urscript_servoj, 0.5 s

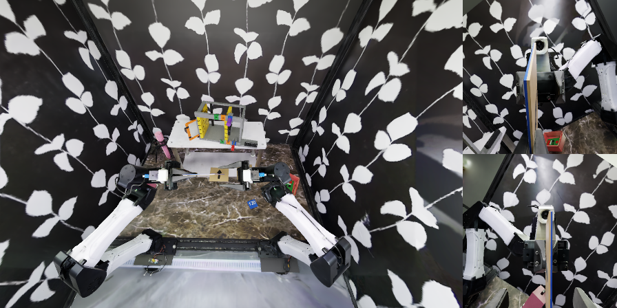R joints 32 63 57 36 -68 -4, 147 -31 458, -22 96 20, 85 8 52, 55. L joints -24 55 52 33 68 4, 154 73 452, -7 -98 19, -85 -4 -53, 3. Camera -125 -57 908, 64 0 -77, 2 -100 2
servoj([0.5624, 1.0915, 0.9926, 0.6230, -1.1899, -0.0746]) # right
rq_move(101) # right
servoj([-0.4154, 0.9569, 0.9110, 0.5720, 1.1920, 0.0755]) # left
rq_move(247) # left

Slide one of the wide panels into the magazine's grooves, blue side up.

servoj([0.6152, 1.1016, 1.0499, 0.5251, -1.1055, -0.1477]) # right
rq_move(99) # right
rq_move(255) # left
